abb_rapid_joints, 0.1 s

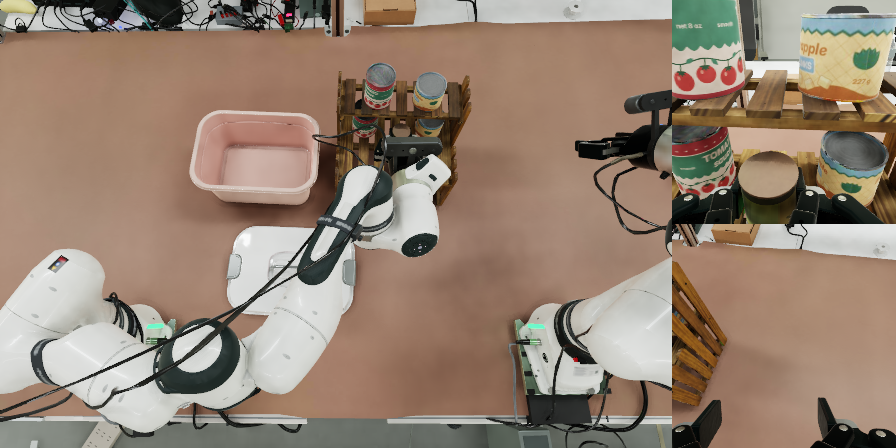R joints 37 -87 -37 -172 -51 120 26, 343 -511 351, 57 11 -82, 19 -98 0, 82. L joints 61 -84 -104 -89 -12 149 -81, 457 -142 206, 93 0 -37, 0 -100 0, 42. Camera -78 6 1063, 33 1 -94, 0 -100 -1
T_ROB_R: MoveAbsJ [36.9,-87.0,-36.7,-172.1,-50.6,120.2,25.8], vmax, fine, tool0;
T_ROB_R: g_MoveTo 82.3;
T_ROB_L: MoveAbsJ [60.6,-83.6,-104.4,-88.9,-11.7,148.9,-81.2], vmax, fine, tool0;
T_ROB_L: g_MoveTo 41.7;

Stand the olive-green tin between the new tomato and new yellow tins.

T_ROB_R: g_MoveTo 82.5;
T_ROB_L: MoveAbsJ [68.6,-84.3,-105.9,-80.8,-8.6,148.0,-83.0], vmax, fine, tool0;
T_ROB_L: g_MoveTo 1.5;
